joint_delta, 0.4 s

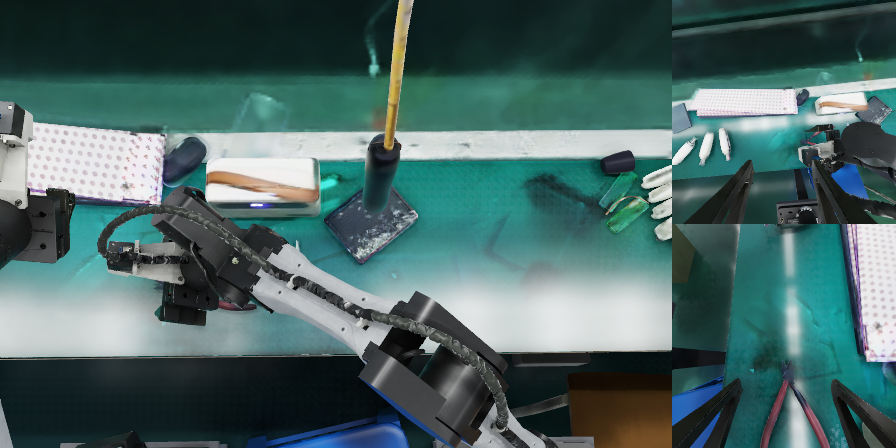R joints 55 122 88 -22 -21 -26, 254 212 61, 1 63 -78, 100 -3 -2, 92. L joints 13 75 95 -77 9 16, 288 291 311, 55 -2 -83, -9 -100 -3, 59. Camera 60 -12 1054, 26 0 -97, -1 -100 0

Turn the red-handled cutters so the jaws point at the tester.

R494516506531485483501 L497514512509491484501
